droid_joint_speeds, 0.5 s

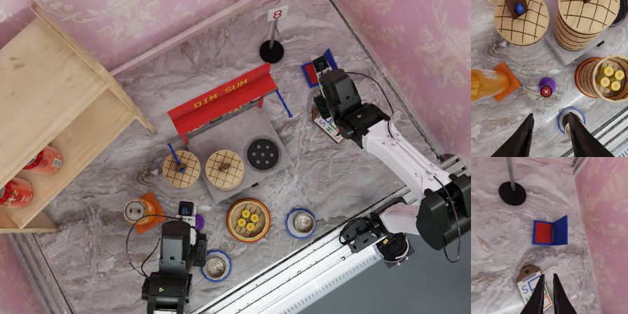R joints 0 85 56 -26 20 -4, 372 -363 139, 54 -35 -77, -14 -94 32, 13. L joints -34 71 55 -49 3 2, 233 141 151, 33 -27 -90, -60 -80 2, 47. Camera 186 39 1144, 15 -9 -98, -51 -86 0

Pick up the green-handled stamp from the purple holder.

[-0.36, -1.12, -0.34, -0.46, -1.28, -0.53, 0.27, 0.01, 0.05, -0.04, 0.08, 0.01, 0.00, 0.51]
